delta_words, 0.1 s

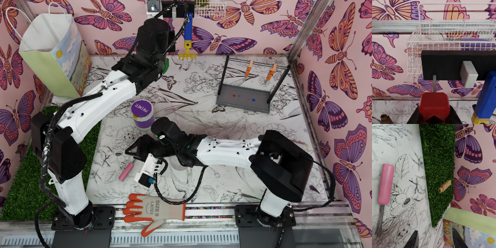R -165 714 272, -87 49 3, -48 -87 8, 34. L -75 478 599, -1 17 99, 100 -1 1, 26. Camera 849, 1 88 48, 100 -2 0

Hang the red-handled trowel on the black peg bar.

R right 0 tipaway 0 open 1 L down 5 away 8 tipaway 0 close 26
